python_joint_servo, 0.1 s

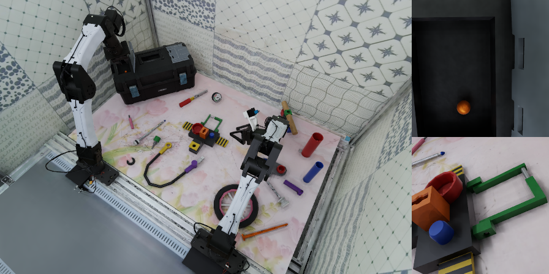R joints 3 148 120 -71 -69 -71, 458 -119 65, -12 93 -35, 89 -6 -46, 57. L joints 20 116 126 -82 -3 -32, 418 466 223, 26 14 -96, 77 -62 12, 25. Camera -131 -339 964, 46 30 -84, 54 -84 0
right.servo_j([0.056, 2.580, 2.098, -1.237, -1.207, -1.241])
right.gripper.move(0.057)
left.servo_j([0.344, 2.030, 2.205, -1.425, -0.054, -0.555])
left.gripper.move(0.025)

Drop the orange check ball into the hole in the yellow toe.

right.gripper.move(0.058)
left.servo_j([0.348, 2.032, 2.197, -1.457, -0.083, -0.553])
left.gripper.move(0.026)
